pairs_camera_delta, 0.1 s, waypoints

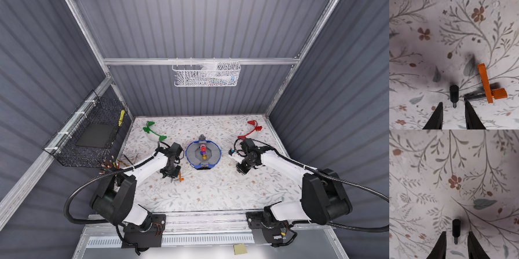R 274 239 784, -12 54 83, 73 -52 44, 26. L -132 270 761, 0 63 77, 96 20 -17, 24. Camera 792, -1 -64 -77

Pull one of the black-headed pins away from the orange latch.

R: position x=+0 y=+14 z=+13 rotation rx=+0.2 ry=-0.1 rz=-0.1 grip=-1 | L: position x=+1 y=+9 z=+16 rotation rx=+0.2 ry=-0.1 rz=-0.7
